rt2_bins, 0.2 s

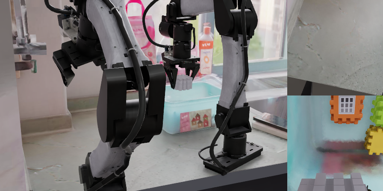R 265 -300 158, -1 1 -100, -31 -95 -1, 54. L 133 172 304, 56 -25 -79, -15 -97 20, 92. Camera -646 738 558, 69 -66 -30, -69 -72 0

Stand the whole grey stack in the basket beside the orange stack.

0 129 127 123 128 130 128 132 128 128 128 128 128 128 0
